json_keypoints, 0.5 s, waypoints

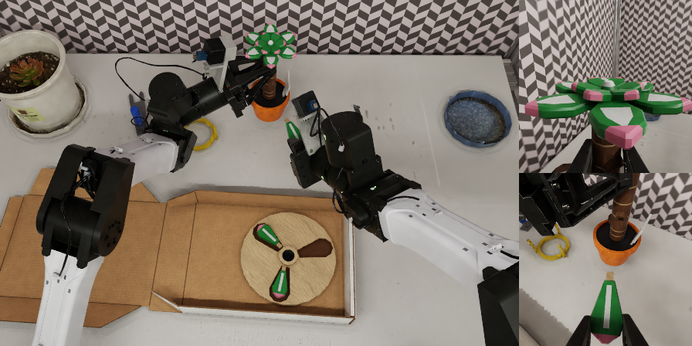R 435 -70 134, 73 40 -55, 50 -87 4, 27. L 560 -10 180, 42 -88 20, -91 -42 2, 26. Camera -1 -5 851, 46 1 -89, 1 -100 0
{"right": {"points": [346.6, -118.0, 199.8, 423.0, -49.9, 133.0, 446.3, -90.2, 134.6]}, "left": {"points": [509.8, 96.1, 156.0, 539.1, -19.9, 181.0, 581.0, -0.3, 179.9]}}

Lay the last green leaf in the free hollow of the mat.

{"right": {"points": [325.9, -142.8, 228.7, 368.9, -73.9, 138.5, 396.7, -95.9, 142.0]}, "left": {"points": [508.9, 95.8, 156.6, 545.7, -16.9, 181.0, 574.3, -3.3, 180.0]}}
